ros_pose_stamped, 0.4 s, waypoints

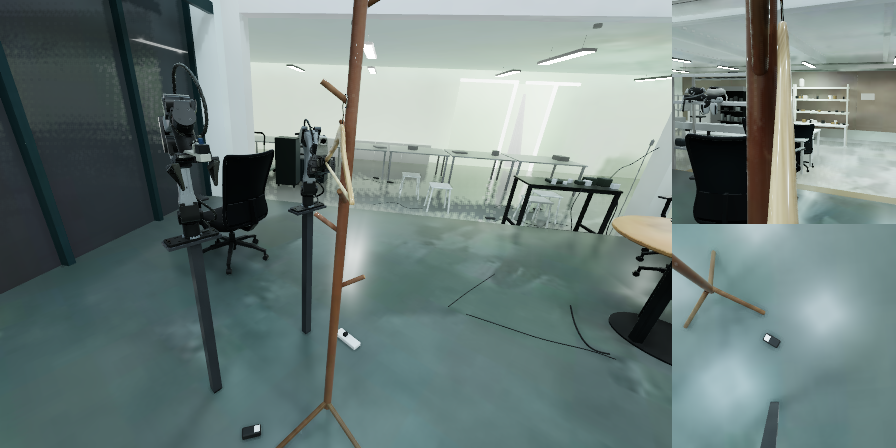R 281 -358 1178, 46 -1 -89, 0 -100 1, 93. L 383 66 1226, 78 -51 38, -55 -83 1, 12. Camera 1148 -680 1417, -63 67 -38, 71 70 5
right_pose: {position: {x: 0.2805, y: -0.3577, z: 1.1782}, orientation: {x: 0.972, y: 0.000, z: 0.236, w: 0.004}}
right_gripper: {position: 0.0932}
left_pose: {position: {x: 0.3835, y: 0.0663, z: 1.2262}, orientation: {x: 0.536, y: -0.155, z: 0.794, w: 0.242}}
left_gripper: {position: 0.0120}

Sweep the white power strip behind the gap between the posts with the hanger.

right_pose: {position: {x: 0.2804, y: -0.3577, z: 1.1782}, orientation: {x: 0.972, y: 0.000, z: 0.236, w: 0.004}}
left_pose: {position: {x: 0.3779, y: 0.0679, z: 1.2351}, orientation: {x: 0.528, y: -0.157, z: 0.799, w: 0.242}}
left_gripper: {position: 0.0000}
